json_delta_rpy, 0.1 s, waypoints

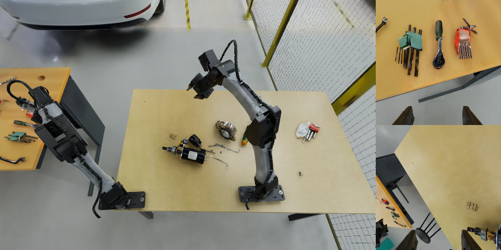R 421 -18 238, 25 51 -82, -52 -65 -56, 46. L 376 710 144, 21 73 -65, 96 -28 -1, 50. Camera -185 38 957, 52 -3 -86, -5 -100 1

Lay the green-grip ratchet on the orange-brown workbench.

{"right": {"position": {"x": 0.0, "y": 0.0, "z": 0.4}, "rotation": {"roll": -0.2, "pitch": 0.5, "yaw": -0.3}, "grip": 0.51}, "left": {"position": {"x": -1.4, "y": 0.1, "z": 1.0}, "rotation": {"roll": -0.7, "pitch": 0.4, "yaw": -0.3}}}
